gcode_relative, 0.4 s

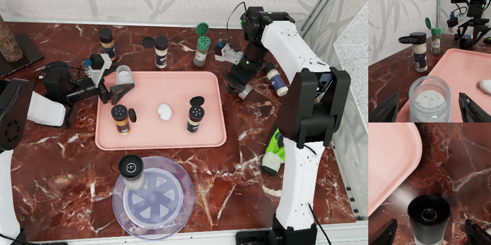R 472 -272 46, 3 0 -100, 74 -67 2, 90. L 480 87 60, 47 -88 -9, -88 -47 0, 78. Camera 7 -1 711, 43 -11 -89, -6 -99 10

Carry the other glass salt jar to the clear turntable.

T1 G91 G1 X-4.7 Y1.0 Z-11.3 A0.0 B0.7 C0.0 S90.0
T2 G91 G1 X0.0 Y0.0 Z0.0 A0.0 B0.0 C0.0 S78.3
